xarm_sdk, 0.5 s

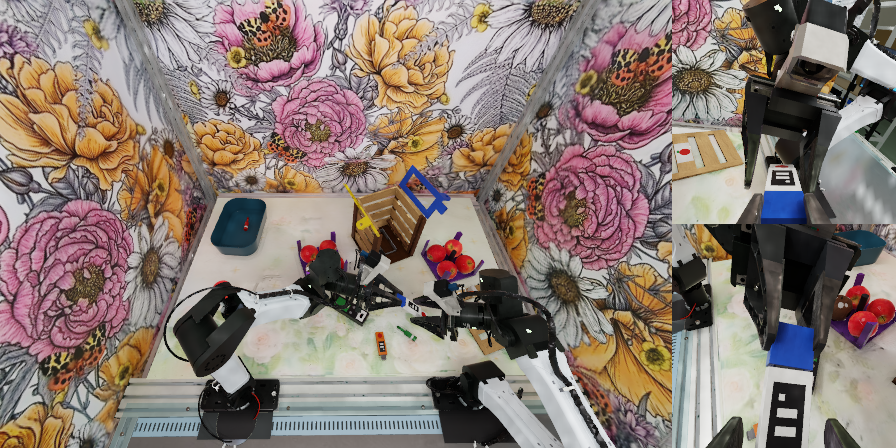R 139 -139 225, 26 87 -42, 95 -31 -5, 48. L 160 -90 250, -30 -95 3, -90 30 31, 24. Camera -138 63 879, 64 -1 -77, 0 -100 1
right.set_servo_cartesian([139.0, -139.1, 224.6, -173.6, -65.0, 66.4])
right.set_gripper_position(444)
left.set_servo_cartesian([160.2, -90.4, 250.4, 84.8, -72.1, -12.7])
left.set_gripper_position(220)

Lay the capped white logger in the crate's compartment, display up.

right.set_servo_cartesian([126.1, -146.2, 215.1, -164.5, -59.1, 57.5])
right.set_gripper_position(447)
left.set_servo_cartesian([148.7, -96.3, 231.7, 86.1, -80.2, -16.1])
left.set_gripper_position(168)
